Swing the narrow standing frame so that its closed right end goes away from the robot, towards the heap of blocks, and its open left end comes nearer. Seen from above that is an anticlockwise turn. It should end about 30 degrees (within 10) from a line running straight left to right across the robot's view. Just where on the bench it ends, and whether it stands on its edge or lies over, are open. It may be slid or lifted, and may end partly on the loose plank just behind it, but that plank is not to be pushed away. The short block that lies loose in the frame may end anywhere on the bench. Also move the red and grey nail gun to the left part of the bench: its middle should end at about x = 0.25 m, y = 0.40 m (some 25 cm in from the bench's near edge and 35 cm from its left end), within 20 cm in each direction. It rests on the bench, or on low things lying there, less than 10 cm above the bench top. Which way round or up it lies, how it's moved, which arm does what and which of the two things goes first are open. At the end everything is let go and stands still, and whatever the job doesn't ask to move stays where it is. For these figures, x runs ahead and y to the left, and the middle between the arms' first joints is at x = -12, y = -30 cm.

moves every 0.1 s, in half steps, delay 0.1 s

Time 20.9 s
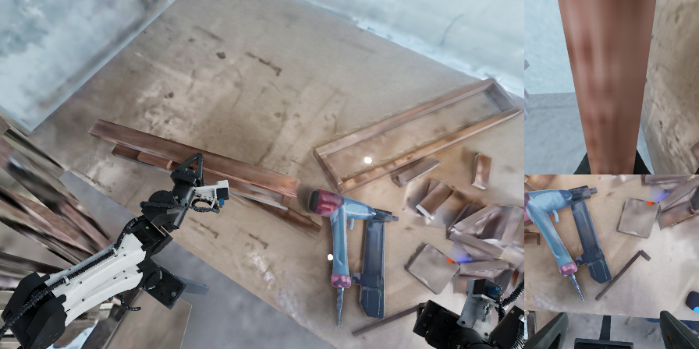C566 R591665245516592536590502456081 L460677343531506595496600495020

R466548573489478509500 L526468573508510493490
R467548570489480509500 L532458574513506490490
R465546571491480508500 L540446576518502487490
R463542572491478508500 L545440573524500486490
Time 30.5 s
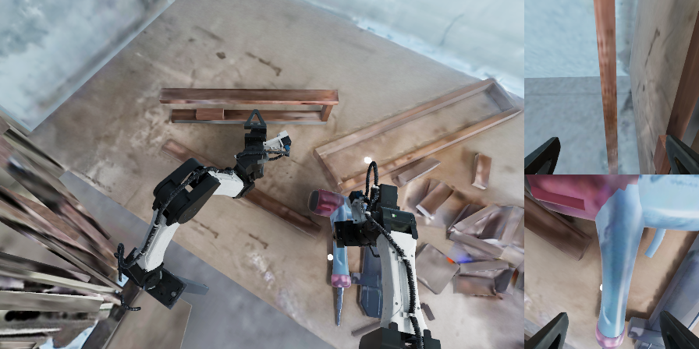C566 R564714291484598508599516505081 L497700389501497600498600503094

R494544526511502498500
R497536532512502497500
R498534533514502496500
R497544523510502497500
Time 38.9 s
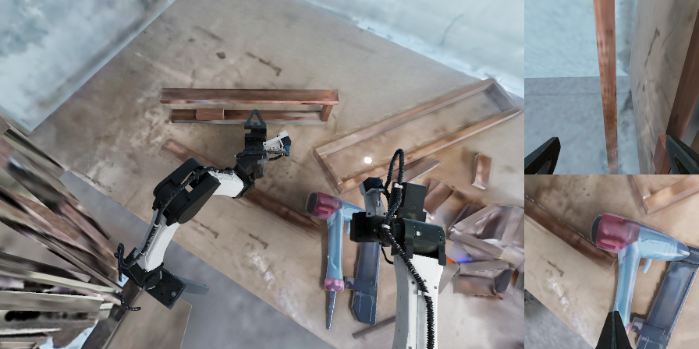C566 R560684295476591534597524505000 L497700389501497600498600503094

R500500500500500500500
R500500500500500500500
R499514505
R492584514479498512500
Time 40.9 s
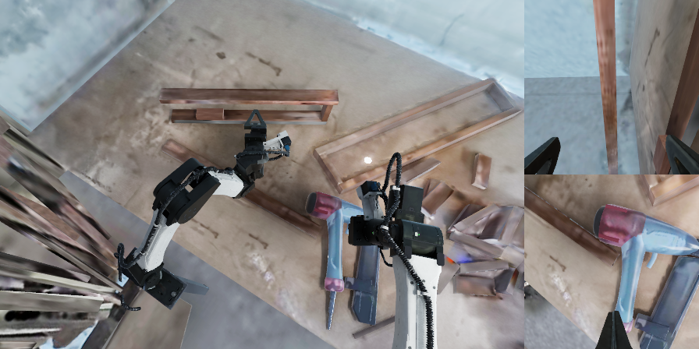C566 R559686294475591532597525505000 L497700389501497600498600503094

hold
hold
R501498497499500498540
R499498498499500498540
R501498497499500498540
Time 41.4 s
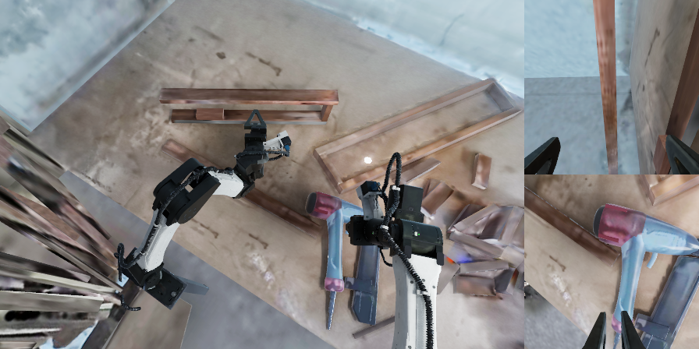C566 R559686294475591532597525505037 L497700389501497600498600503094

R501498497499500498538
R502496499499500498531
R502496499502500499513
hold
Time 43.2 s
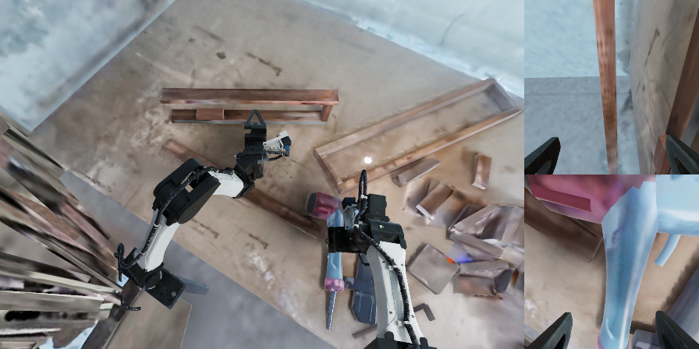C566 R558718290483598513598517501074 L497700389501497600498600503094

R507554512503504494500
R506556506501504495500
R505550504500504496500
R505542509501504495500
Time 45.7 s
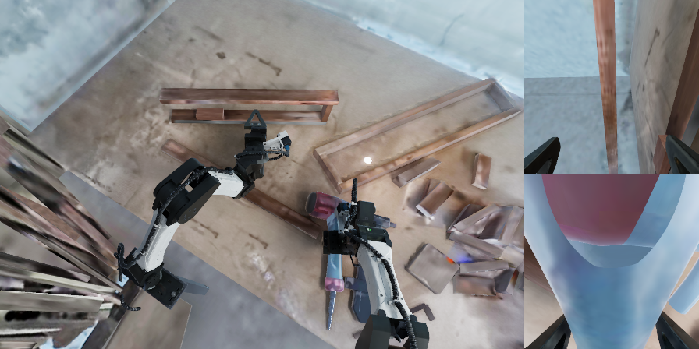C566 R559732291486598514599514499057 L497700389501497600498600503094

R500498500501500502460
R506498499501500497460
R506498499501500497460
R506498499501500497460
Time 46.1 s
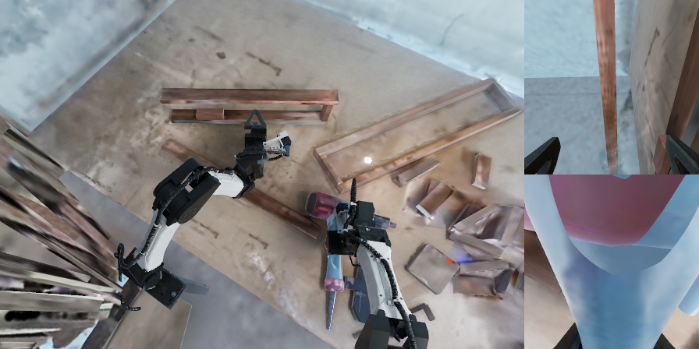C566 R558732291485598514599515500044 L497700389501497600498600503094

R504484502
R503468505
R503470505
R505470509
R505470509
R502470508
R505470509
R505470509
R504470507
R505470509
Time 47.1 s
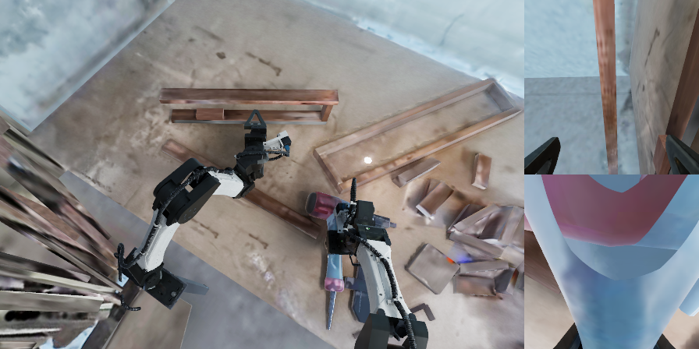C566 R558732291485598513599515500044 L497700389501497600498600503094

R503472510
R502472508
R504474507
R502474508506500499490
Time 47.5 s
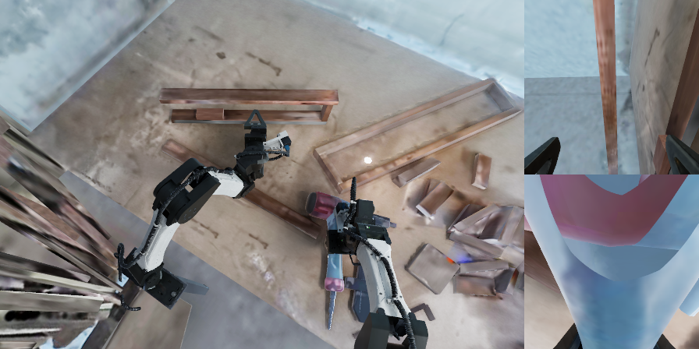C566 R558732291485598512599516499044 L497701389501497600498600503094

R504476507506500499490
R502476508
R502476508506500499490
R502478508506500499490
R503478510506500499490
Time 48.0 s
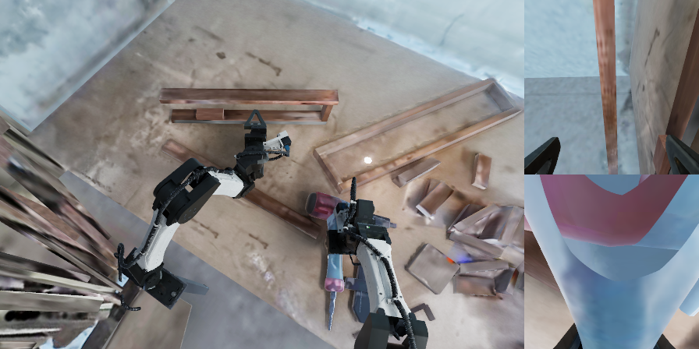C566 R558732291485598511599515499044 L497701389501497600498600503094

R503478510506500499490
R503480510506500499490
R503480512508500498490
R502482515509500499490
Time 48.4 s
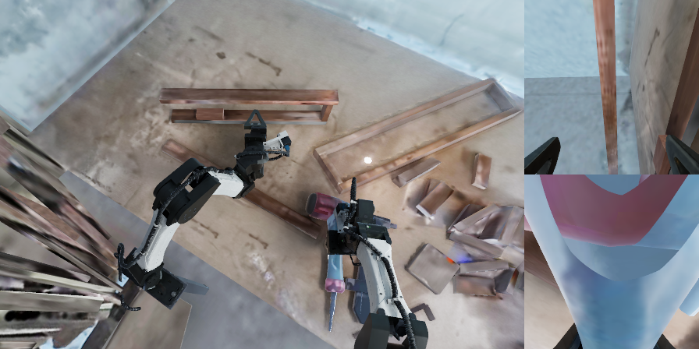C566 R558731290485598510599515499044 L497701389501497600498600503094

R504482514509500499490
R503482512509500499490
R501482513509500499490
R501482513509500499490
R501484513509500499490
R503484512509500499490
R501484513509500499490
R501484513509500499490
R500484512506500499490
R501486509506500499490
R502486511506500499490
R502486511506500499490
R502486511506500499490
R501486509506500499490
R501486509506500499490
R501486509506500499490
R501486509506500499490
R501486509506500499490
R501486509506500499490
R502474508502500499490
R505464504497502499490
R511458496
R519460493500502500490
R527466494508500502490
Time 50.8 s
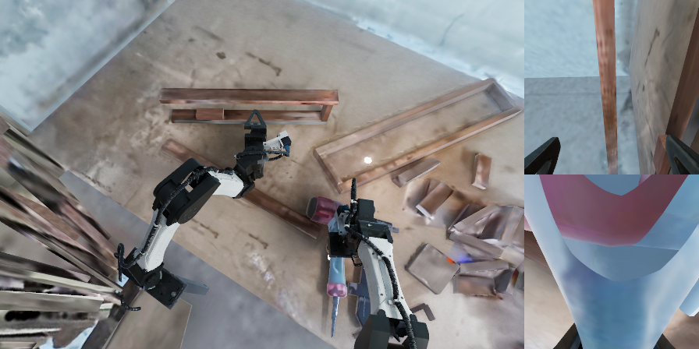C566 R559729287486599503599514498044 L497701389501497600498600503094

R537466483510500501490
R534466487512500500490
R534468478510502501490
R526468478513500502490
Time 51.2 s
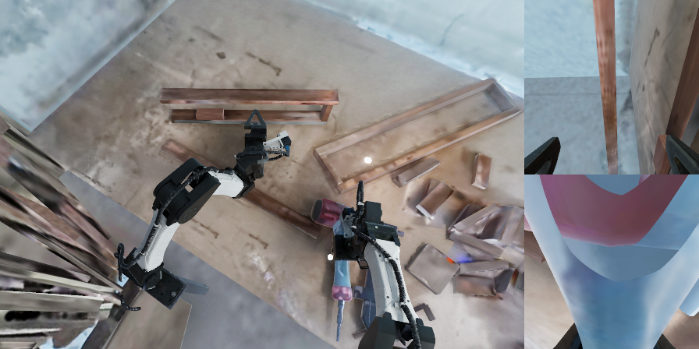C566 R564729283486599502599514495044 L497701389501497600498600503094

R519470482514496501490
R508472491515494503490
R505470501517492502490
R506472506518492503490
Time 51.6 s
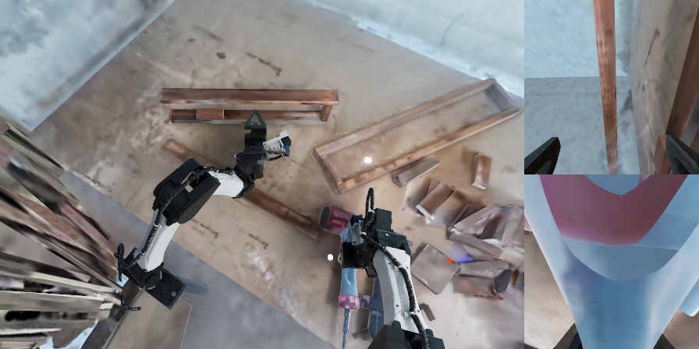C566 R567728278486599501599514494044 L497701389501497600498600503094

R506472506518492503490
R509474504518494503490
R511474503518496503490
R509476504518496503490
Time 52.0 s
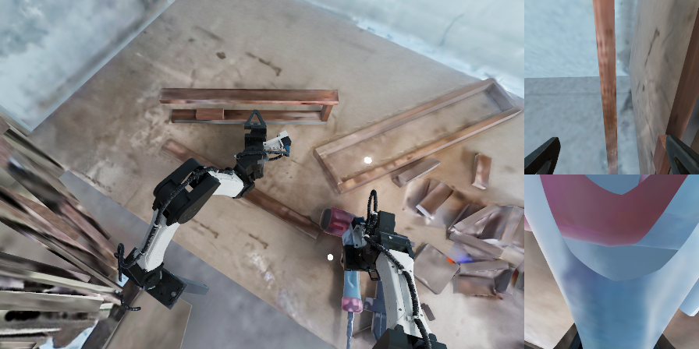C566 R569727276486599500599514495044 L497701389501497600498600503094

R503476510518496503490
R498476517518494503490
R495478519518494503490
R493478520518494503490
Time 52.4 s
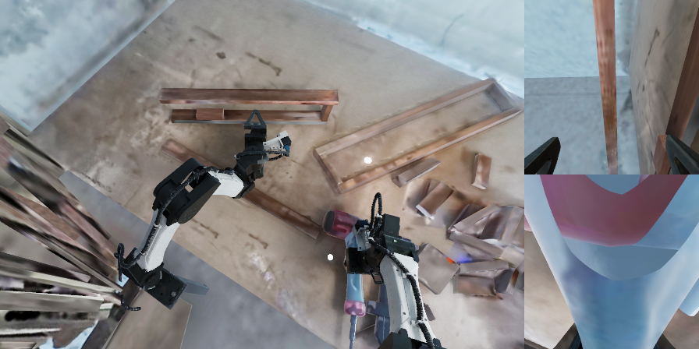C566 R570727275486599500599514495044 L497701389501497600498600503094

R493478520518494503490
R493478520518496503490
R493478520518496503490
R493478520518496503490
R493478520518496503490
R493478520518496503490
R493478520518496503490
R493478520518496503490
R493478520518496503490
R489468513518496503490
R485456506520496502490
R479446500520496502490
R477438497520496502490
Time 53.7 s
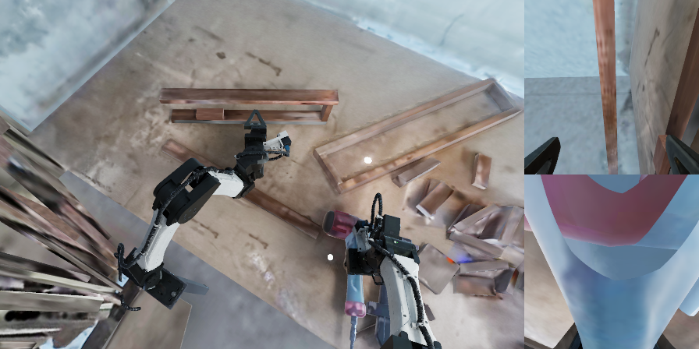C566 R570725274487599502599513495044 L497701389501497600498600503094

R476438495518498503490
R474442494518498503490
R468448493516496504490
R465452492515494505490
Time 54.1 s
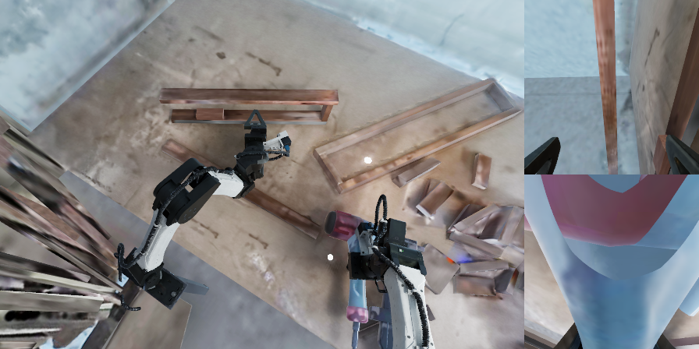C566 R568717271488599505599513496044 L497701389501497600498600503094

R463454496515492505490
R462454502515488505490
R456452507514482504490
R450450513515476503490
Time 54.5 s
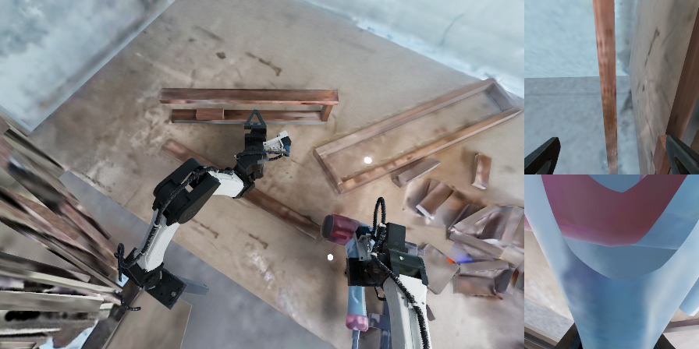C566 R564711266487599504599513499044 L497701389501497600498600503094

R446446518515468503490
R442440524517462502490
R444436530519458501490
R442434536522456501490
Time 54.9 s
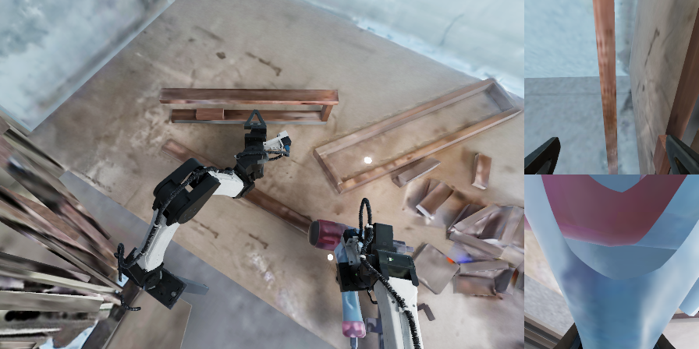C566 R556707263487599498598513512044 L497701389501497600498600503094

R438440536523454503490
R434450529521450504490
R428462523519448505490
R424472516516446504490
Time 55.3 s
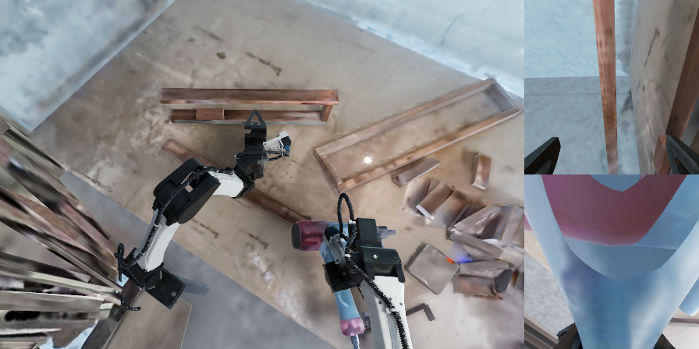C566 R548703265488599498593512533044 L497701389501497600498600503094

R423476515516446507490
R422478517517446509490
R421480520517446509490
R420482521518446511490
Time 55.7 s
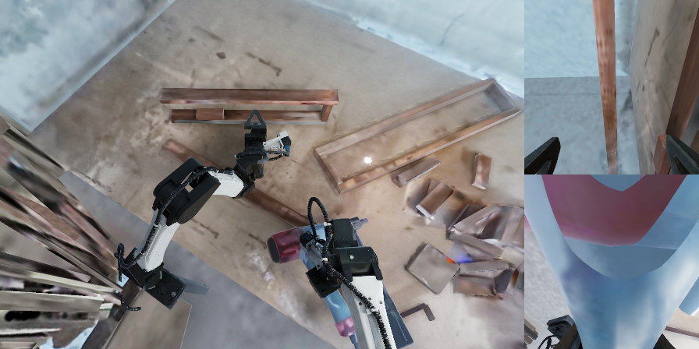C566 R538703263490599494582512556044 L497701389501497600498600503094

R418484522516446512490
R416486523514446513490
R415488521511448512490
R415492524510448513490
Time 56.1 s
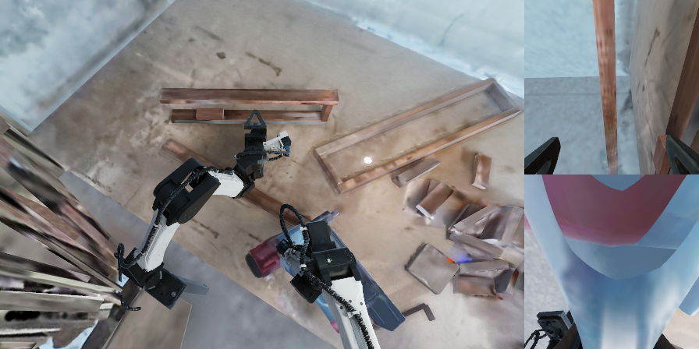C566 R529703261491599493565511575044 L497701389501497600498600503094

R413498525508448514490
R411506526505448513490
R414518527503452512490
R417528525501456513490
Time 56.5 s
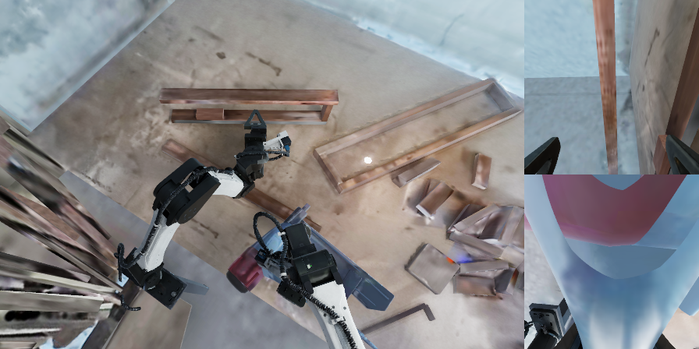C566 R520700260493600494545509589044 L497701389501497600498600503094

R426540524499462514490
R433544525499468514490
R443550529500476516490
R448558530503482517490
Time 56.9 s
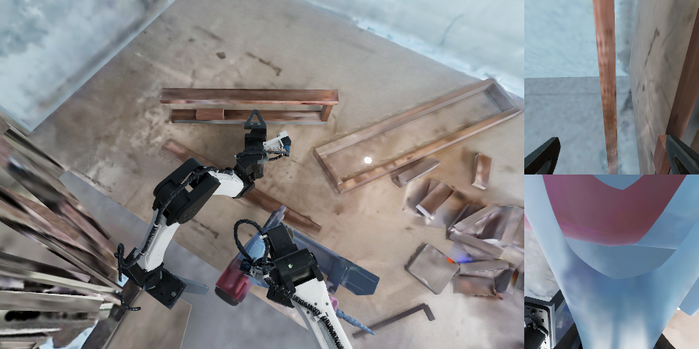C566 R515703258494599491531511595044 L497701389501497600498600503094

R454566529501488518490
R458576524498492517490
R462582515496494516490
R466584508494494517490
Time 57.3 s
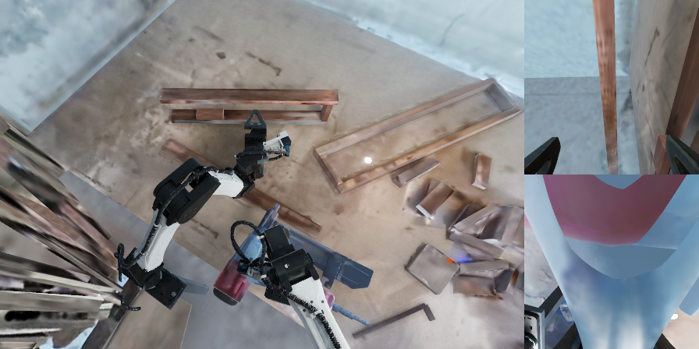C566 R514707260493600493528508595044 L497701389501497600498600503094

R466584508494494517490
R467580510497494518490
R465576511498494520490
R463574512499494522490
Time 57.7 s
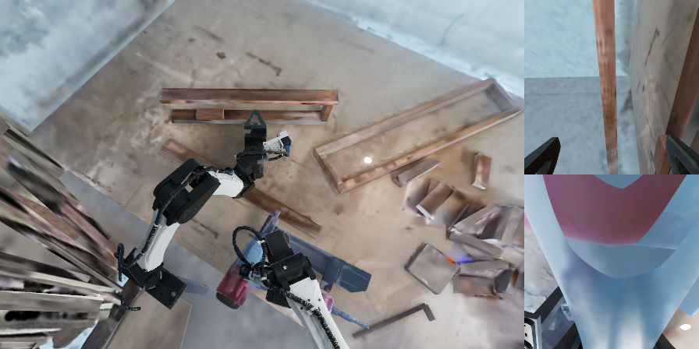C566 R515715258494599491528510595044 L497701389501497600498600503094

R464572509499494522490
R466572506496496521490
R467572503496496521490
R468572500496496521490
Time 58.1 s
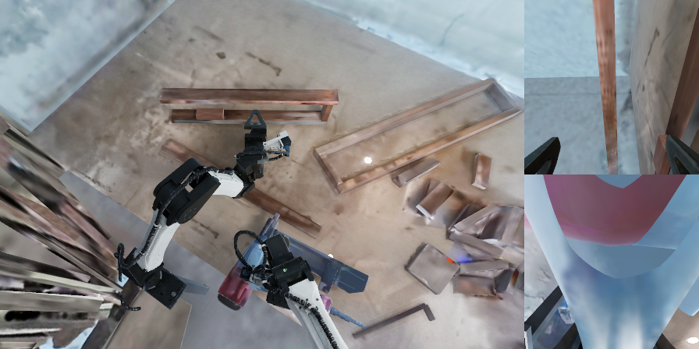C566 R515720257494599492527510596044 L497701389501497600498600503094

R468570500494496522490
R468566500494496522490
R467560503495496524490
R466554506497496523490
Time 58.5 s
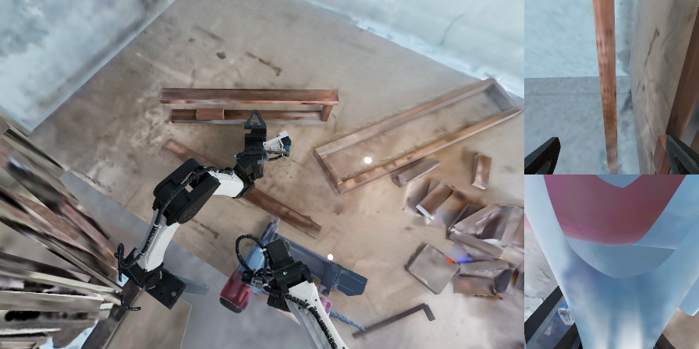C566 R516725255494599492527510596044 L497701389501497600498600503094

R465552504495496524490
R467552503494496522490
R468554500494496522490
R468556497492496523490
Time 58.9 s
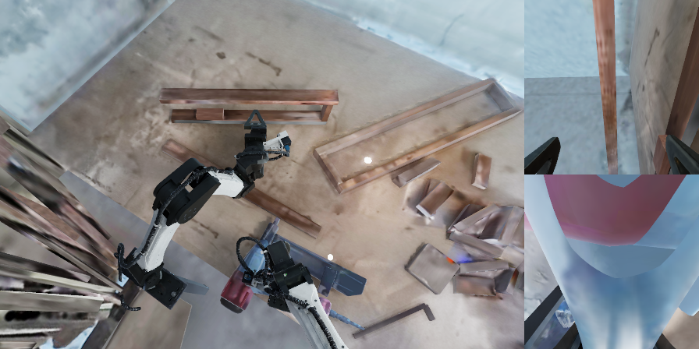C566 R516727255493600493527509596044 L497701389501497600498600503094

R468554497492496523490
R467548498491498521490
R466544501492498523490
R464542502492498523490
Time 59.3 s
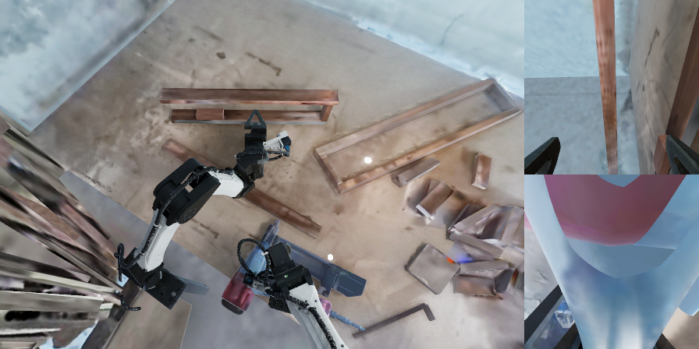C566 R516729255494600493527509596044 L497701389501497600498600503094

R464542502492498523490
R466542501491498521490
R465542499491498521490
R465542499491498521490
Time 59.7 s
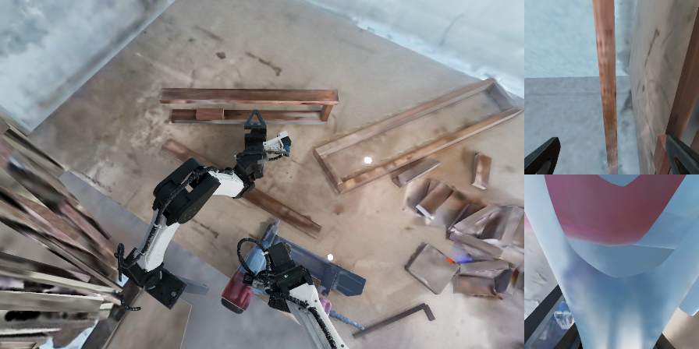C566 R516729255494600493527508596044 L497701389501497600498600503094

R465542499491498521490
R465542499491498521490
R465542499491498521490
R465542499491498521490
R465542499491498521490
R465542499491498521490
R500500500500500500490
hold
R497492502
R487482505500500507490
R479474512499500510490
R478466518502500511490
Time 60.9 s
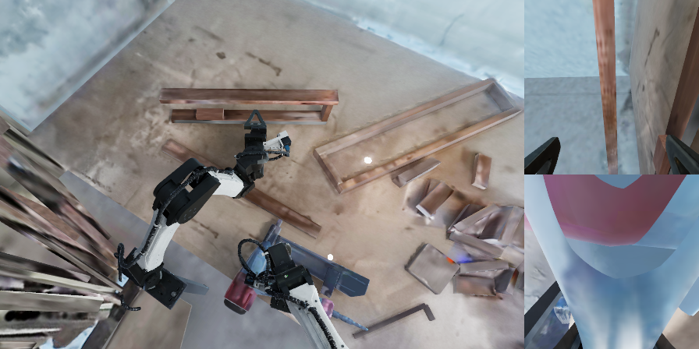C566 R519728254498600492527508596044 L497701389501497600498600503094

R474458522503500512490
R469458527504500514490
R466456529505500516490
R465456527505500516490
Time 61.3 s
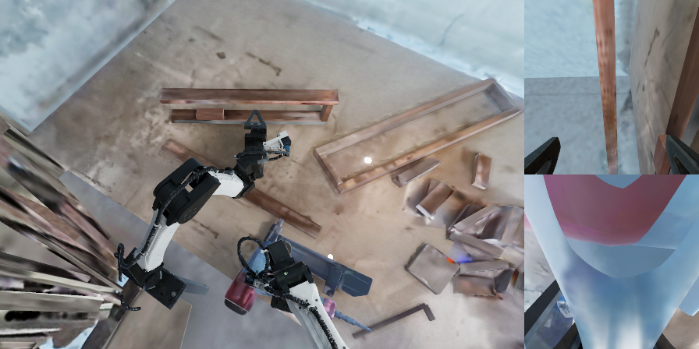C566 R519724255500600491527508596044 L497701389501497600498600503094

R466460525504500514490
R469460523504500514490
R470460520501500513490
R471462522501500513490
